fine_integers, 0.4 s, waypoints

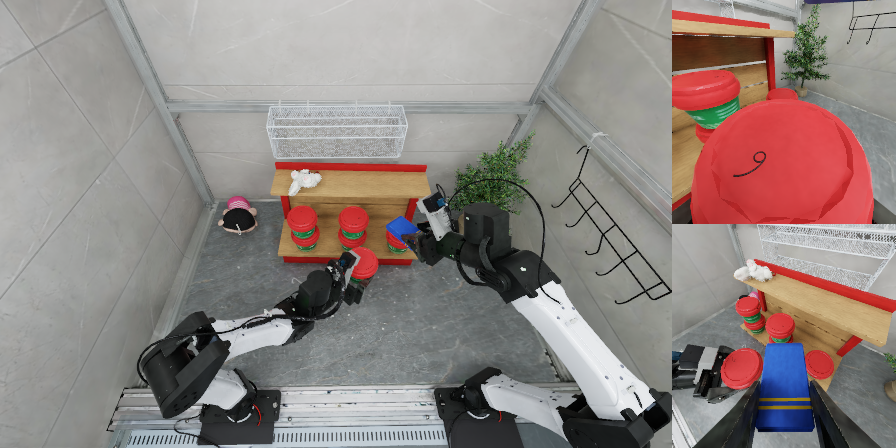R 304 -129 343, 70 53 -47, 60 -80 0, 49. L 295 -9 189, 69 -70 -20, -71 -70 1, 77. Camera -118 64 879, 64 -1 -77, -1 -100 0
30366,-12898,34320,-23136,-7792,-13933,4904,29460,-892,18866,19514,-8075,15916,7701

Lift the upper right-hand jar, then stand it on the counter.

36990,-12574,35868,-24575,-4950,-15483,616,31727,-1270,18229,20967,-5193,17871,3605
